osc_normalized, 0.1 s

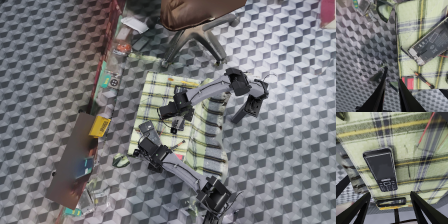R 345 -47 54, 6 -14 -99, 99 11 5, 86. L 348 230 89, 11 7 -99, 10 -99 -6, 28. Camera 249 327 1296, 12 -27 -95, -92 -40 0

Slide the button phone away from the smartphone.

[-0.001, -0.013, 0.044, 0.018, 0.014, -0.017, -0.88, 0.004, -0.001, 0.001, -0.001, -0.003, 0.002, 0.37]
